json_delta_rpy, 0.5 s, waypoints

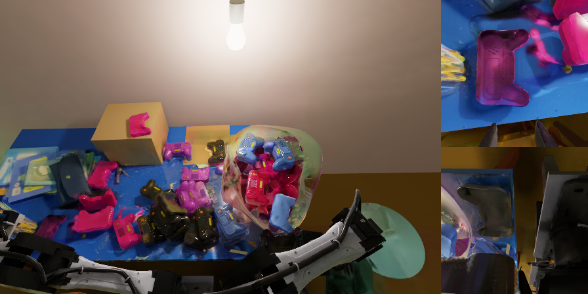R 82 -197 118, 16 32 -93, -99 4 -16, 8. L 120 600 87, 51 -12 -85, -10 -99 8, 34. Camera -105 -8 817, 64 2 -77, 0 -100 -3

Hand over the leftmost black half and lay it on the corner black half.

{"right": {"position": {"x": -2.9, "y": 5.5, "z": -39.9}, "rotation": {"roll": 9.5, "pitch": 8.5, "yaw": 2.3}, "grip": 0.00}, "left": {"position": {"x": 28.6, "y": -10.6, "z": -15.3}, "rotation": {"roll": 0.5, "pitch": -7.9, "yaw": 1.1}, "grip": 0.50}}
